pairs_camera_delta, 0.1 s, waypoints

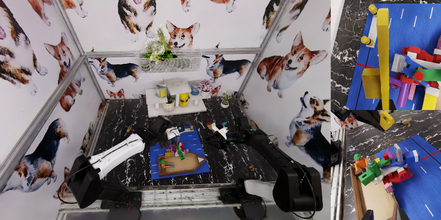R 225 165 751, -91 17 37, 23 -53 81, 23. L 25 149 783, 43 17 89, 35 87 -34, 4. Camera 863, -2 -66 -75

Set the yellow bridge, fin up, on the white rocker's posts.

R: position x=+2 y=+1 z=-15 rotation rx=-14.0 ry=+7.3 rz=-1.4 | L: position x=+29 y=-2 z=-24 rotation rx=+12.0 ry=+6.4 rz=+7.5 grip=-4
